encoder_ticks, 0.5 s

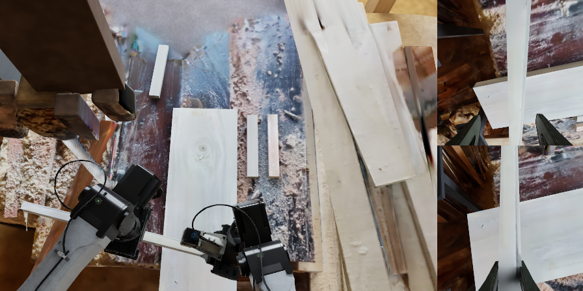R joints 16 70 53 -54 -34 -55, 213 -72 156, 10 61 -79, 98 -21 -4, 21. L joints -31 92 90 -88 -1 -109, 238 88 195, 0 2 -100, 98 -21 0, 60. Camera 91 -101 1076, 38 1 -92, 3 -100 0
2229,2842,2648,1429,1664,1420,21,1691,3100,3070,1050,2039,807,60

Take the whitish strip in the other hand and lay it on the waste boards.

1974,2826,2673,1194,1646,1073,0,1779,3045,2996,1070,2044,1066,60
